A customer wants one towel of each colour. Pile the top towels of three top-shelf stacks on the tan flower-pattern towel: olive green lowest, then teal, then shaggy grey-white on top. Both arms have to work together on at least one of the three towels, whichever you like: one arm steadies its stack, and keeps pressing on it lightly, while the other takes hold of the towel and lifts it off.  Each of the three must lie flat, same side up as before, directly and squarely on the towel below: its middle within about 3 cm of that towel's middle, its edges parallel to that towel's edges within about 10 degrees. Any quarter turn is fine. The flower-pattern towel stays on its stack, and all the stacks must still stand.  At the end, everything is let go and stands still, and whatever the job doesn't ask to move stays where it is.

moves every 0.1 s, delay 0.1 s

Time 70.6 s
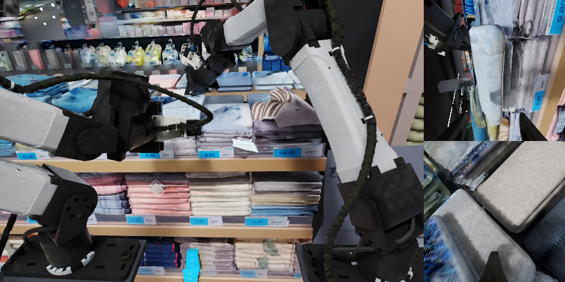C527 R479559444437566540571528565000 L467557388509530595497595471060

R499516497496499499500
R500515497496500499500
R501514497497500498500
R502514496496500498500
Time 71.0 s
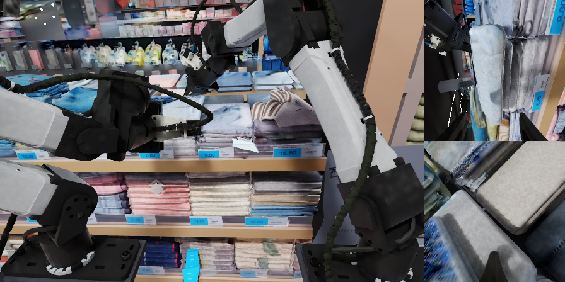C527 R479559444435565540570529565000 L467557388509530595497595471060

R502513496496500498500
R502513496496501497500
R502512496497501497500
R502512496497501497500
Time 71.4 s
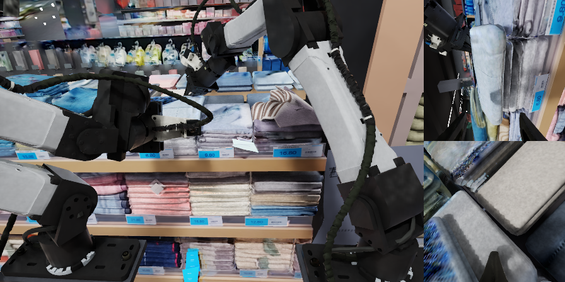C527 R479560444435565539570530565000 L467557388509530595496595470060

R502511496497500498500
R502511495497500498500
R502511496497500498500
R502511495497500498500
R502511496497500498500
R502511496497501498500
R502511496497501498500
R502511495497500498500
R502511496497500498500
R502511495497500498500 L502500512504500500500
R502511496497500498500 L503501521506500500500
R502511496497501498500 L505500527509500499500
R502511495497501498500 L504493519510500497500
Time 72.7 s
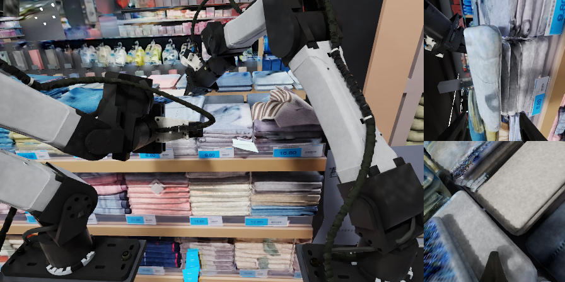C527 R479560444435565539570530565000 L468561391508532595494595469060

R502511496497500498500 L505483516513501495500
R502511496497500498500 L503480515514501494500
R502511495497500497500 L501490514510500497500
R502511495497501497500 L500492512509500498500
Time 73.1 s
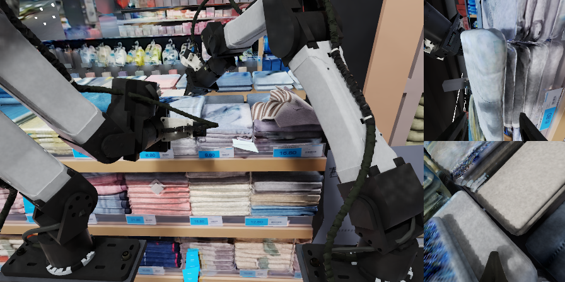C527 R479560444435565539569530565000 L469561397508526596495597474060

R502511495497501497500 L501489510509501497500
R502511495497500497500 L500489510509501497500
R502511495497500497500 L500490510508500498500
R502511495497500497500 L501491510508500498500
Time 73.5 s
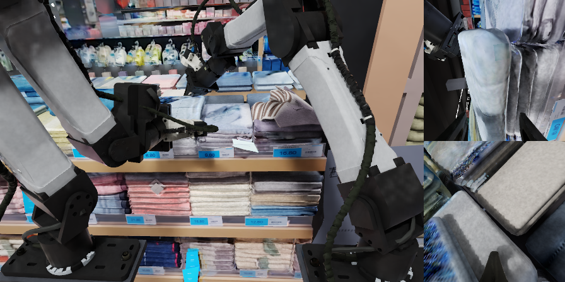C527 R479560444435565539569530565000 L470561400509522597496598478060

R502511495497501497500 L501490507507500498491
R502511496497501497500 L500488505506500498491
R502511495496501497500 L499488503505500498482
R502511496497500497500 L498491502504500499482
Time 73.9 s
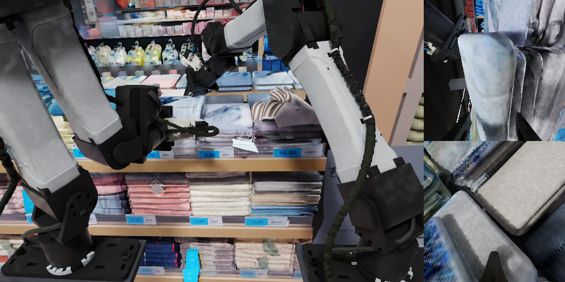C527 R479560444435565539569530565000 L470561402509519598496598481049

R502511495497500497500 L498492501503500499482
R502511496497500497500 L498493501503499499482
R502511496497501497500 L498494500503500499482
R502510494496500497500 L499498500501500500482
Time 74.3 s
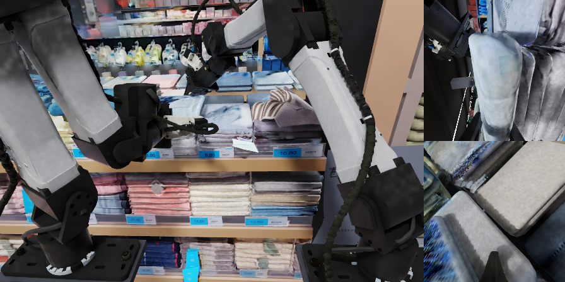C527 R479560445435564540570530565000 L470558402509515598498599485026

R502510494496500497500 L499506499498500501485
R502510494496500497500 L500507499498500501486
R502510494496500497500 L500507499498500501491
R502510494496500497500 L500506499498500501491
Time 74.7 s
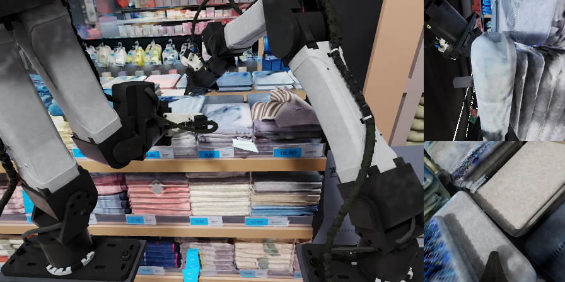C527 R479560445435564540570530565000 L470557403509514599499599486020

R502510494496500497500 L500506499498500501491
R502510494496500497500 L500506498
R502510494496500497500 L500506498
R502510494496500497500 L499505498
R502510494496500497500 L499505498
R502510494496500497500 L499505499
R502510494496500497500 L499505498
R502510494496500497500 L499505499
R502510494496500497500 L499505499
R502510494496500497500 L500505499
R502510494497500497500 L500505499
R502510494496500498500 L499505499
R502510494496500498500 L499505499
R502510494496500497500 L502487494502500501490
R502510494497500498500 L505468490505500500490
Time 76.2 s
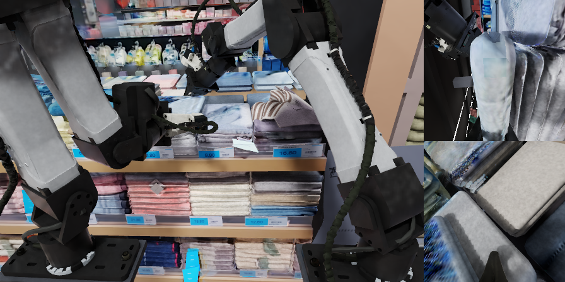C527 R479560445435564540570530565000 L470557403509514599499599486020

R502509494497500498500 L504449490507500500490
R502510494497500498500 L504432493510500499490
R502509494497500498500 L500421501511498498490
R502510494497500497500 L500413506511498497490
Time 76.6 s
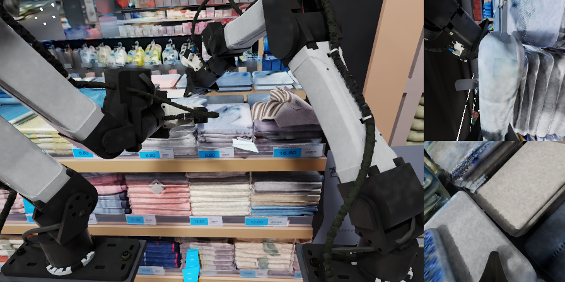C527 R479560445435564540570530565000 L471548399511513599496599488020

R502509494497500497500 L497413506510498497490
R502509494497500498500 L494414505509498497490
R502509494497500498500 L480428507509498497490
R502510494497500498500 L467439509509498496490
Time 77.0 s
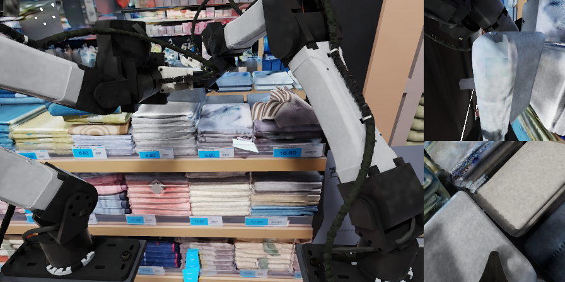C527 R479560445435564540570530565000 L471529401511510599496599490020

R502510494497500497500 L469453507510499496490
R502509494497500498500 L471457506511501496490
R502509494497500498500 L472454506514503495490
R502509494497500497500 L466449508516503495490
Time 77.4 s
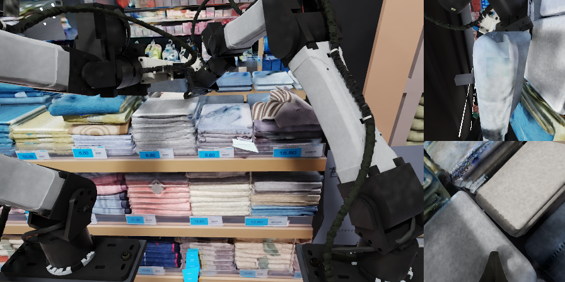C527 R479560445435564540570530565000 L459529404505517598495599484020

R502509494497500497500 L464446508518503496490
R502509494497500498500 L467446509518505497490
R502509494496500498500 L470445510519506498490
R502509494496500497500 L470444511519506500490
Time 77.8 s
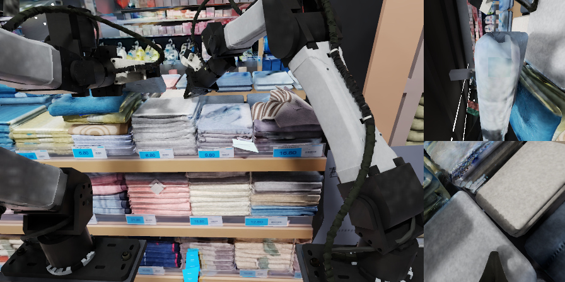C527 R479560445435564540570530565000 L443530407501519598501598481020

R502509494497500498500 L470441512521506501490
R502509494497500498500 L472438511521506503490
R502510494497500498500 L483438509522506505490
R502510494497500498500 L487439508522506506490
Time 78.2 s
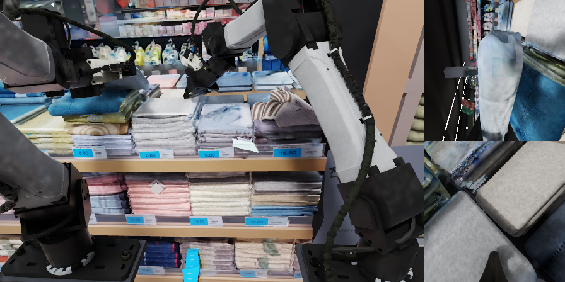C527 R479560445435564540570530565000 L429531410501520598507598480020

R502510494497500497500 L488440507521505507490
R502509494497500497500 L485442507520503507490
R502509494496500498500 L486441507520503508490
R502509494497500498500 L489442506520503508490
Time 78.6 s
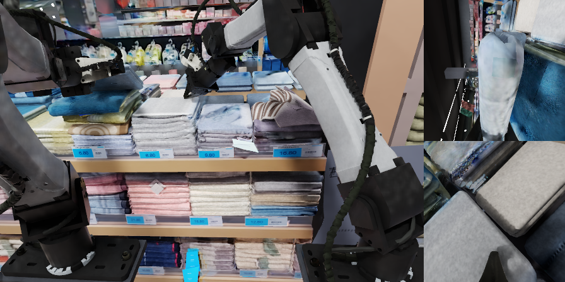C527 R479560445435564540570530565000 L425530412504519598508598481020

R502509494497500497500 L490444505519502509490
R502509494496500497500 L492445505519502509490
R502509494497500498500 L492445505519501509490
R502510494497500497500 L491446505518501509490
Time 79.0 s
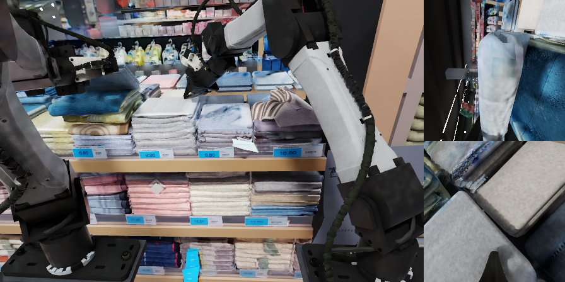C527 R479560445435564540570530565000 L422530413505517598509598482020

R502510494496500497500 L490446504518501509490
R502510494496500498500 L493446504518501509490
R502509494497500498500 L496446503518501510490
R502510494497500497500 L498447503518501510490
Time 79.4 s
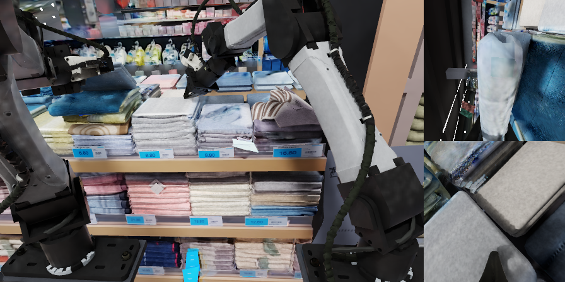C527 R479560445435564540570530565000 L420529414505517598509598483020

R502510494497500497500 L498447502517500510490
R502510494497500497500 L498447502517500510490
R502510494497500498500 L498448502517500510490
R502510494497500498500 L498452502516500509490
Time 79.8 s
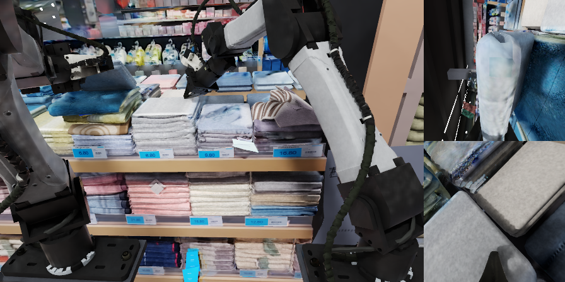C527 R479560445435564540570530565000 L420527414505515599508599485020

R502510494497500498500 L499463500514500507490
R502510494496500497500 L500473499510500505490
R502509494497500497500 L500483499507500504490
R502509494497500498500 L500490499504500502490
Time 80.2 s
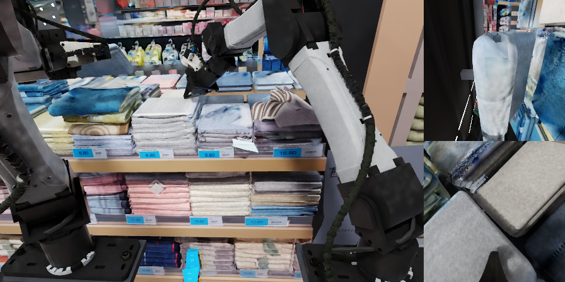C527 R479560445435564540570530565000 L420518415505504600502600496020

R502510494497500497500 L499496500
R502510494496500497500
R502510494496500498500
R502510494497500497500 L500503501
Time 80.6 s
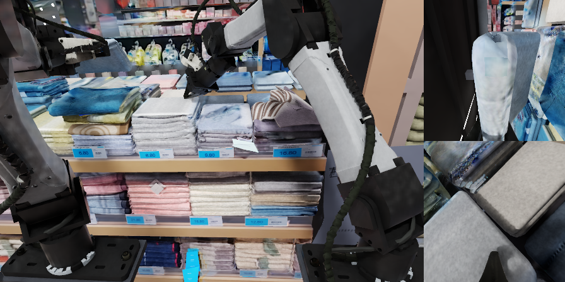C527 R479560445435564540570530565000 L420515414505501600500600499020

R502510494497500497500 L500503500
R502510494497500498500 L500503500
R502510494496500498500 L500503500
R502510494496500497500 L500503500
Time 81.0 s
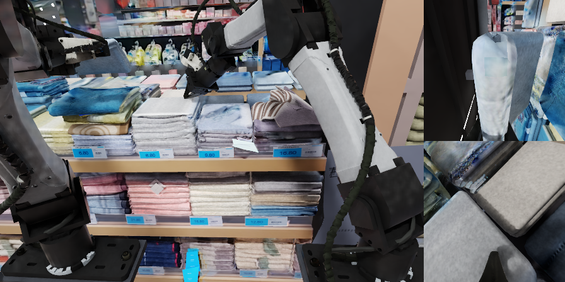C527 R479560445435564540570530565000 L420515414505501600500600499020

R502510494496500497500 L500503500
R502509494497500498500 L500503500
R502510494497500498500 L500503500
R502510494497500497500 L500503500
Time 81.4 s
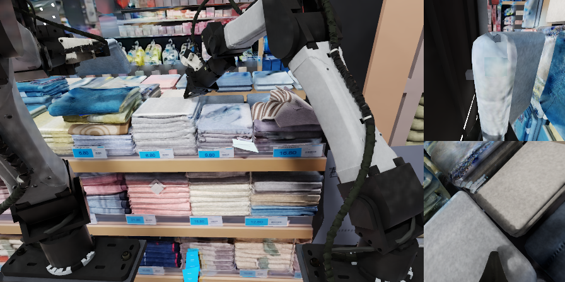C527 R479560445435564540570530565000 L420515414505501600500600499020

R502510494497500497500 L500503500
R502510494496500497500 L500503500
R502509494497500497500 L500503500
R502509494497500497500 L500503500
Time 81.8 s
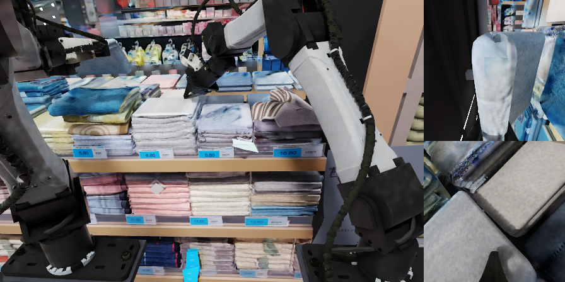C527 R479560445435564540570530565000 L420515414505501600500600499019

R502510494497500497500 L500503500
R502510494496500498500 L500502500
R502510494497500498500 L500502500
R502510494497500497500
R502510494497500497500
R502510494497500497500
R502510494497500497500
R502506496496500498500 L499516499496500500490
R502502498496500498500 L499531497493500500490
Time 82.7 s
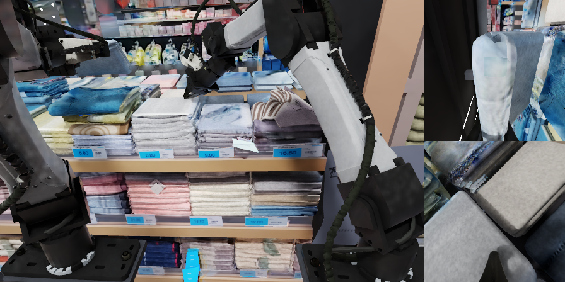C527 R479560445435564540570530565000 L420516414505502600501600498019

R501502498497500497500 L499532497492500500490
R502497499497500498500 L498540496490500501490
R501493500 L498542496490500502490
R501492500 L498537497492500502490
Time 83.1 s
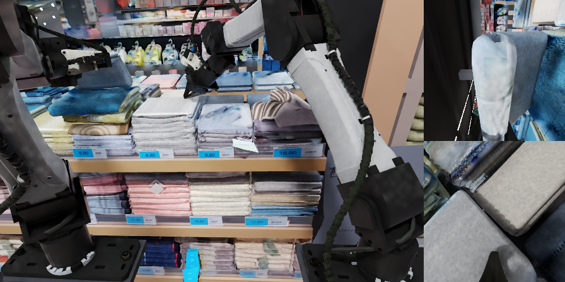C527 R479560445436566538570531565000 L419524413505509600502600491019

R502484500 L499538497491501501490
R502477500 L499532497492501502490
R502473500 L499529497493501502490
R501468501 L500526497493501502490
